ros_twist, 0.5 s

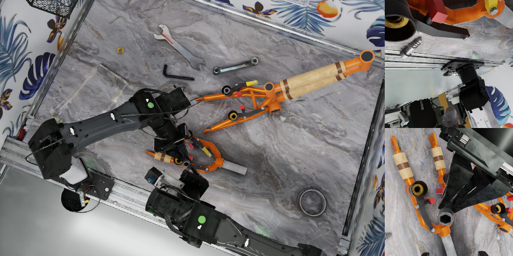R 117 -23 227, 60 26 -75, 80 -24 55, 40. L 171 7 158, -37 -63 -68, 65 -70 30, 12. Camera 15 -73 1181, 23 8 -97, 35 -94 0

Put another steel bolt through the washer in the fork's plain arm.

right_twist: {linear: {x: 0.000, y: 0.000, z: -0.001}, angular: {x: 0.00, y: 0.00, z: 0.00}}
right_gripper: {position: 0.040}
left_twist: {linear: {x: -0.001, y: 0.000, z: 0.000}, angular: {x: 0.00, y: 0.00, z: 0.00}}
left_gripper: {position: 0.000}
